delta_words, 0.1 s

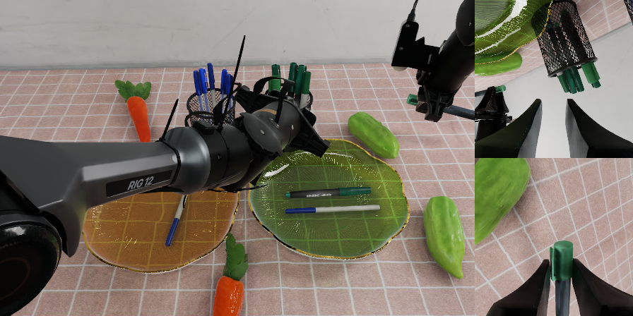R 325 438 580, 6 91 42, 34 -41 84, 22. L 76 377 482, 35 40 84, -80 -33 49, 24. Camera 517, -2 70 71, 100 3 0

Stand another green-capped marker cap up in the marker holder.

R left 44 up 54 away 1 tipaway 11 cw 4 tipleft 7 close 10 L left 26 down 8 near 22 tipaway 2 cw 14 tipleft 18 close 1
